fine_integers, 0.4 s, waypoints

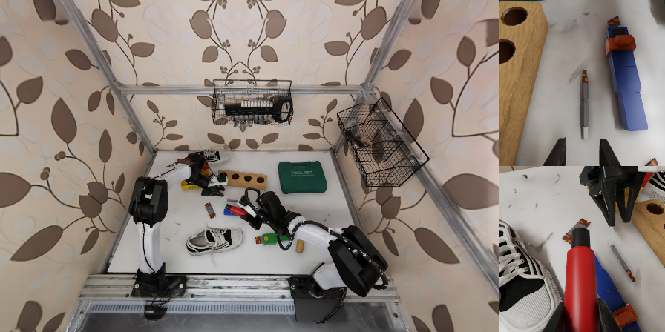R 259 -22 118, 36 74 -57, 90 -43 1, 29. L 395 93 76, -7 -71 -70, -99 10 -1, 28. Camera -123 -57 912, 63 1 -77, 1 -100 -1
25941,-2203,11848,-20413,-12951,-10869,2883,39474,9309,7637,16468,-18328,6991,2769

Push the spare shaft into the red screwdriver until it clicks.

25937,-2205,11843,-20414,-12952,-10867,0,38954,6825,2868,16823,-18221,6863,2818
